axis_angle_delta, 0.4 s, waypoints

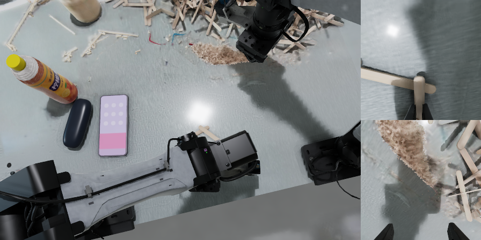R 266 -168 102, 0 -1 -100, 62 -78 0, 59. L 36 16 17, -2 -4 -100, -97 25 1, 8. Camera 11 6 707, 22 6 -97, -23 -97 -11

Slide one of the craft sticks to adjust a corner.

right position: 0.0 0.0 0.0; gripper: 6.0
left position: 0.0 0.0 0.9; rotation: 0.05 0.08 -1.00 0.4; gripper: 2.4
